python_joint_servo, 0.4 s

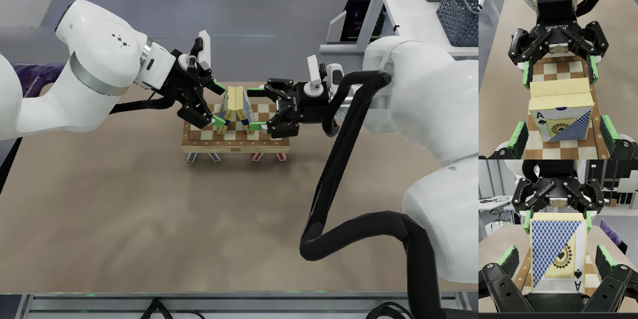R joints 55 28 -46 -120 112 84 -137, 545 -27 171, 0 100 -4, 100 0 1, 88. L joints -22 11 -1 -114 -60 129 107, 544 24 171, 0 -75 -67, -100 0 0, 88. Camera 23 -5 778, 54 0 -84, -1 -100 0
right.servo_j([0.966, 0.495, -0.808, -2.097, 1.961, 1.461, -2.387])
right.gripper.move(0.088)
left.servo_j([-0.389, 0.190, -0.015, -1.989, -1.043, 2.247, 1.860])
left.gripper.move(0.088)

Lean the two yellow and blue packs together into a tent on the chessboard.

right.servo_j([0.916, 0.480, -0.829, -2.121, 1.902, 1.410, -2.400])
left.servo_j([-0.359, 0.121, 0.013, -2.006, -1.003, 2.176, 1.838])
left.gripper.move(0.087)
